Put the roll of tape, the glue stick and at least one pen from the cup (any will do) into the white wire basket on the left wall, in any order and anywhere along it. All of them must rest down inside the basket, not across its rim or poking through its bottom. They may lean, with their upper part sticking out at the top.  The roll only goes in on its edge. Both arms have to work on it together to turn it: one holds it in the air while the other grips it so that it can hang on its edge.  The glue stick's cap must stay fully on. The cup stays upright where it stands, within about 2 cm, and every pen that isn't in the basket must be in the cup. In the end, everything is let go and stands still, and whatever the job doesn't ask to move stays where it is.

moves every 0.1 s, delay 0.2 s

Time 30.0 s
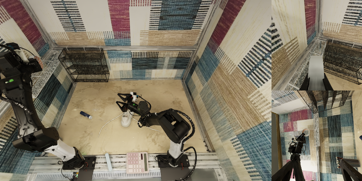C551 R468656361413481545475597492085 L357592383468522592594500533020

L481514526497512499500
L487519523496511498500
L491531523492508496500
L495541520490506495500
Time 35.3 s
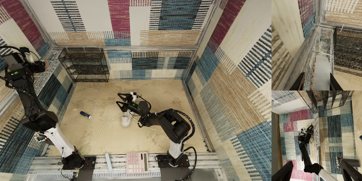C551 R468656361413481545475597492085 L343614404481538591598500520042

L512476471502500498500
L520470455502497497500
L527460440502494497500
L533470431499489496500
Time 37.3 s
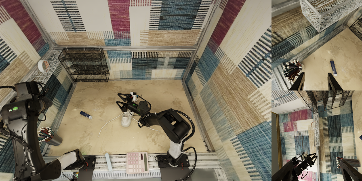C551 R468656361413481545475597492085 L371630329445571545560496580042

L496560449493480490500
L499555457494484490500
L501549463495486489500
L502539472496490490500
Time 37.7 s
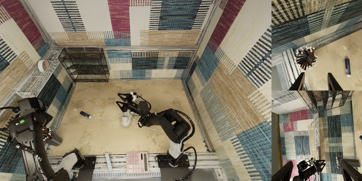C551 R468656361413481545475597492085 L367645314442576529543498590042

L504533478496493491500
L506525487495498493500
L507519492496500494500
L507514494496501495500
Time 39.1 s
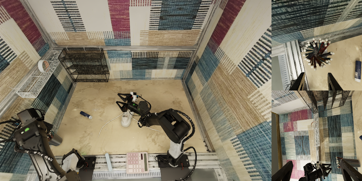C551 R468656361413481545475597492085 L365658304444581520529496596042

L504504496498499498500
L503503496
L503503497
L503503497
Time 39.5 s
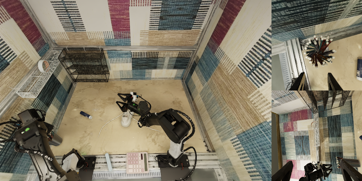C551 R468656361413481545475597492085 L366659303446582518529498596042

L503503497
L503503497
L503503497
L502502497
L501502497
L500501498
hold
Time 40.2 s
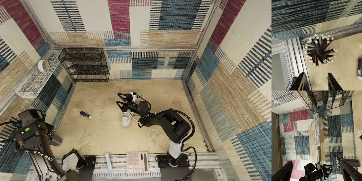C551 R468656361413481545475597492085 L367660302447583517529499596042

hold
L507510500500499500473
L513517500500498500473
L515520499500498500486
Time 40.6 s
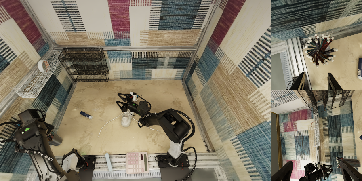C551 R468656361413481545475597492085 L367660302447583517528499596035

L511515497500495501500
L505509496500494502500
L500508496500494502500
L497507496500495503500
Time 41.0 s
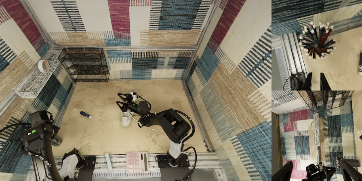C551 R468656361413481545475597492085 L372667303449584518530498595015

L496508497500496503500
L495507499500497503500
L494505501501498503500
L494505502501499503500
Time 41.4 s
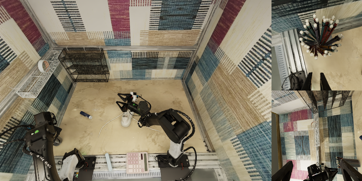C551 R468656361413481545475597492085 L373670302449585515527499596015

L495503502502499503500
L495500502501499503500
L495498502501499503500
L495497502501499503500
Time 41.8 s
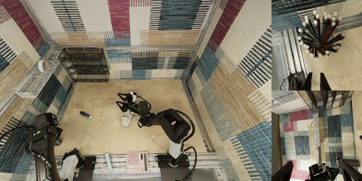C551 R468656361413481545475597492085 L373673302449585515527499596015

L496497502501499503500
L496497501501499503500
L496498501501499503500
L495497500501499503500
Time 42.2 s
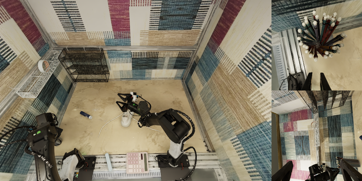C551 R468656361413481545475597492085 L373673302449584515527499596015

L495498500
L496497501
L496498501
L496497501
L496497501
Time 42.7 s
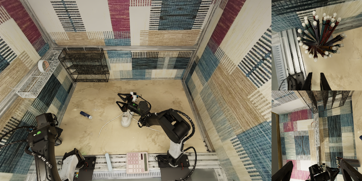C551 R468656361413481545475597492085 L373673302448584516527498596015

L496497501
L496497501
L496498501
L496498501
L497498500
L498499500
L498499500
L498499500
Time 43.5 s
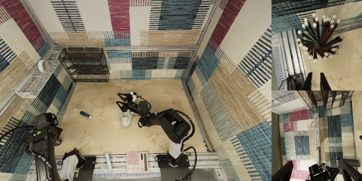C551 R468656361413481545475597492085 L372672302448584516526498596015

L498499499
L498499500
L498499500
hold
L498499500
L495502500500497501500
L491505501500495500500
L488507502500494500500
L487508503500494500500
L489507504500496500500
L492504503500497500500
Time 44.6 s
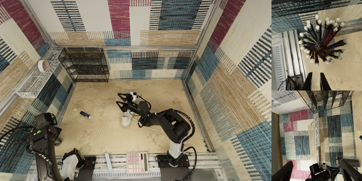C551 R468656361413481545475597492085 L370674302447584513522498598015

L493503503501497500500
L493504503
L492506503500497500500
L492506503500497500500
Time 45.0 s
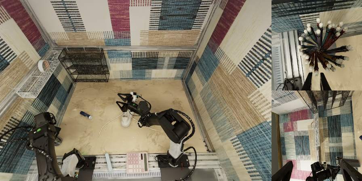C551 R468656361413481545475597492085 L368675303446584512519498598015

L494505503
L495502501
L497501500
L498501500
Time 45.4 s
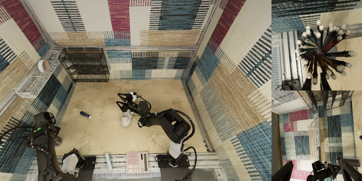C551 R468656361413481545475597492085 L366677304446584510517499599015

hold
hold
L499501499500499500485
L499501499500499500485
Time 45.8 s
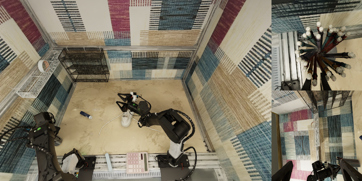C551 R468656361413481545475597492085 L365677304446583511516498599015

L499501499500499499495
L499501499500499499495
L499501500500499500495
hold
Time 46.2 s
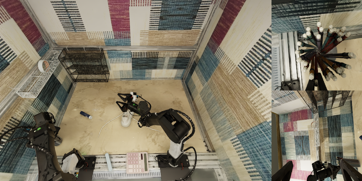C551 R468656361413481545475597492085 L365677304446583510516498599006

hold
L503486500
L505471500499501500495
L506455498499502500495
L507446496499503501495
L509446491498506500495
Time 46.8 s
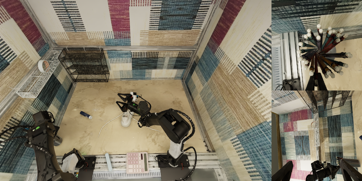C551 R468656361413481545475597492085 L366672304446583511516498599006

L510448488496509499495
L510448486496515499495
L510447485496520498495
L510445486497525501495
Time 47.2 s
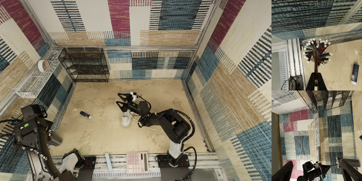C551 R468656361413481545475597492085 L366653304443581516521496598006

L510442491498529503495
L512449501500531506495
L513454510503533507495
L515464520505534508495
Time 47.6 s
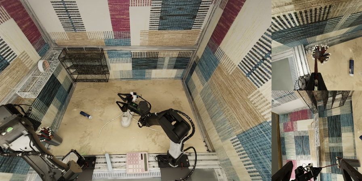C551 R468656361413481545475597492085 L365633298441577524533497594006

L514466525508533509495
L515468532510534509495
L514467534512533510495
L515467537513533511495
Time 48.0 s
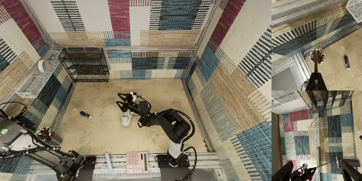C551 R468656361413481545475597492085 L367622300442571540554497584006

L515467537514532511495
L515465537515532513495
L514462536516531514495
L512459537517530515495
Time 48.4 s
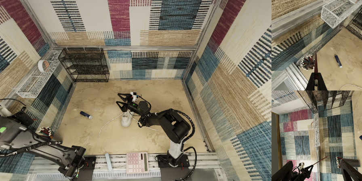C551 R468656361413481545475597492085 L370615307449563559573494569006

L510456537519529516495
L507455536520528516495
L506454535522527516495
L503453535523525516495
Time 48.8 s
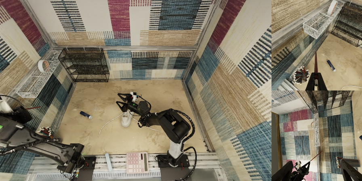C551 R468656361413481545475597492085 L372608315460550577586492550006

L500454535525523515495
L496453534527521513495
L494450533528519513495
L487450530527516514495
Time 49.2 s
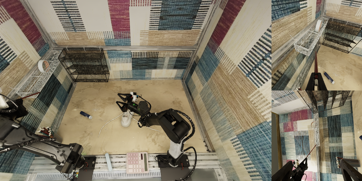C551 R468656361413481545475597492085 L369600323471531590594493533006

L483453528526514514495
L485457522522512513495
L486466515516509511495
L489474509510507510495
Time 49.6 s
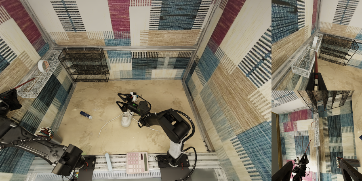C551 R468656361413481545475597492085 L361594332478509597597492522006

L493481505506505509495
L496487503503505507495
L497491502502504506495
L498492501502504505495
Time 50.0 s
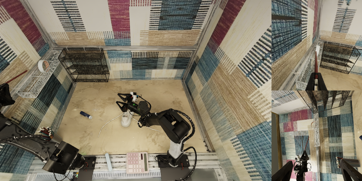C551 R468656361413481545475597492085 L354590335481499598598494519006

L499492500502503505495
L500492500502503505495
L499493501501503505495
L498495501501503504495
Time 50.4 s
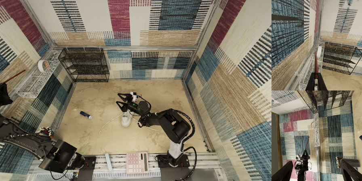C551 R468656361413481545475597492085 L351590336481498598598495519006

L500495500501503504495
L503493499501503504495
L506492499501504505495
L507492499501504504495
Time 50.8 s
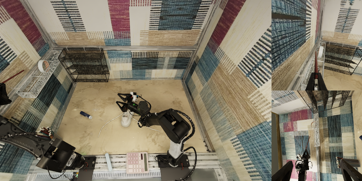C551 R468656361413481545475597492085 L348591336480499598598495520006

L507492499501504504495
L507492499501503504495
L506492499501503504495
L506492499501503504495
L506492499501503504495
L506492499501503504495
L507492499501503504495
L506492499501503504495
L505493500501503504495
L505494500501502503495
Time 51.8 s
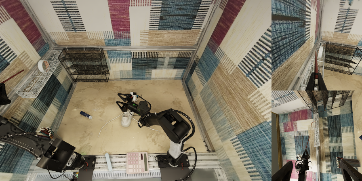C551 R468656361413481545475597492085 L349590336481498598598496519006

L504495500501502503495
L504496500
L504496500
L503497500
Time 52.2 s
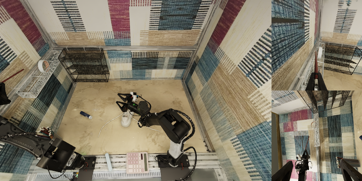C551 R468656361413481545475597492085 L349590336482497598598497518006

L503497500
L503498500
L503498500
L503498500
L503498500
L503498500
L503498499
L502498499
L501499499
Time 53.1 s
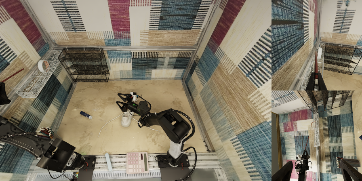C551 R468656361413481545475597492085 L349589336483497598599498517006

hold
hold
L500514503493500498508
L500530506486500497500
L500529505486500497500
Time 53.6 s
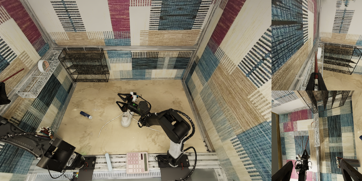C551 R468656361413481545475597492085 L350589336484496599599499516006

L500538508484499496500
L501544511482499496500
L500541520485499497500
L497536525489499499500
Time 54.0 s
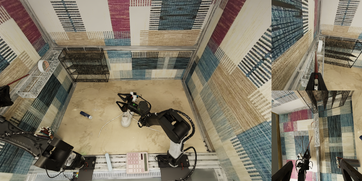C551 R468656361413481545475597492085 L349597338484509598599497516006

L495529529494498501500
L492525530497498501500
L490516523499497502500
L488510519498497502500
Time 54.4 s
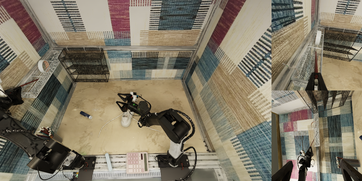C551 R468656361413481545475597492085 L350607346487519597599496515006

L490507516497497502500
L492508517496498501500
L493507514496498501500
L493506509491498500500
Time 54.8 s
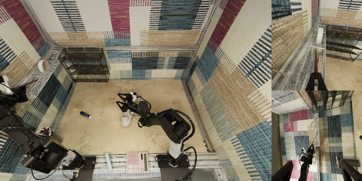C551 R468656361413481545475597492085 L348611351486521597599497515006

L493506504488498500500
L494508502485498499500
L497514500482499498500
L498518500480500496500
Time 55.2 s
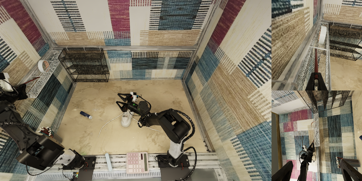C551 R468656361413481545475597492085 L345612355485527595599497517006

L498522498479499495500
L500525497482499495500
L504524496486499495500
L505521496490500496500
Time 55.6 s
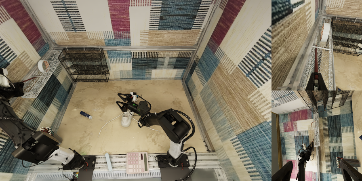C551 R468656361413481545475597492085 L343611357485538591599499517006

L504516497493500497500
L504513499494501498500
L503511500495501498500
L503511500495500498500
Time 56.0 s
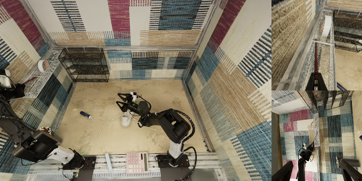C551 R468656361413481545475597492085 L343614356485544589598498518006

L503510500495500498500
L503509500496500499500
L503509500496501499500
L503509500496501499500
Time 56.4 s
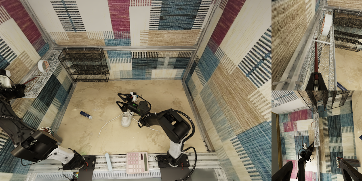C551 R468656361413481545475597492085 L343615356485544588598498518006

L503509500496501499500
L503508500496501499500
L503508500496501499500
L503508500496500499500
L503508500496500499500
L503508500496500499500
L503508500496500499500
L503508500496501499500
L503507500497501499500
L502506500
L501504501
L501504501
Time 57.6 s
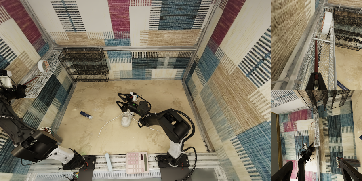C551 R468656361413481545475597492085 L343616356485546587598498518006

L501504501
L501504501
L501504501498500499536
L501503501498500499536
L501501501499501500520
hold
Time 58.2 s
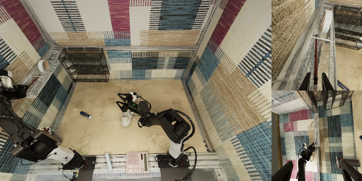C551 R468656361413481545475597492085 L344617356485547587598497518031

hold
hold
L510480498504500500500
L520460495508499501500
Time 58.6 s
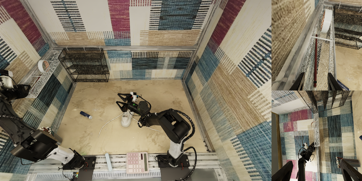C551 R468656361413481545475597492085 L344617356486548587598498517041

L541465495506497500500
L559479495503495499500
L570499494499493496500
L567511491496489495500
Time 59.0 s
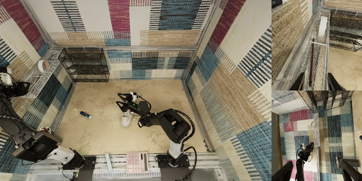C551 R468656361413481545475597492085 L350611356486545588598498517041

L557518492495486495500
L551523494494483495500
L546526494493481494500
L544526493493479495500
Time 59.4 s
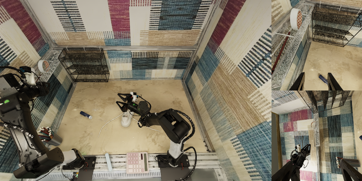C551 R468656361413481545475597492085 L377614356487551585599497517041

L536532492493476494500
L530540492493474494500
L517551493493471494500
L508557496493470493500
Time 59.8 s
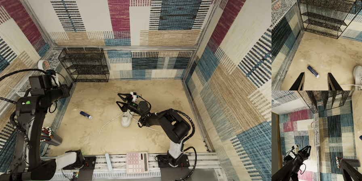C551 R468656361413481545475597492085 L397622356486559579598495521041

L497562499493470493500
L492564502494471493500
L490565503494472493500
L491564506496474492500
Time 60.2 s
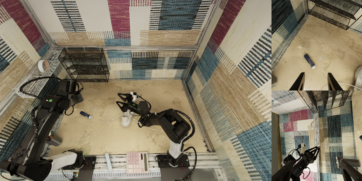C551 R468656361413481545475597492085 L406644355473572564590495543041

L490563507497474492500
L488564507496474491500
L483563505495473491500
L478564504494472490500
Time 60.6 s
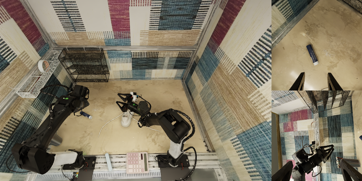C551 R468656361413481545475597492085 L404667356465581547578497563041

L479558501494474490500
L481552500494477490500
L485539498495481491500
L488531497496484493500
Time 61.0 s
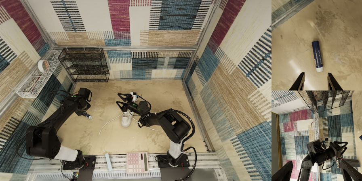C551 R468656361413481545475597492085 L397687357462588528560500580041

L493519495498489495500
L496511495499493497500
L497505494500495498500
L497505493499496499500
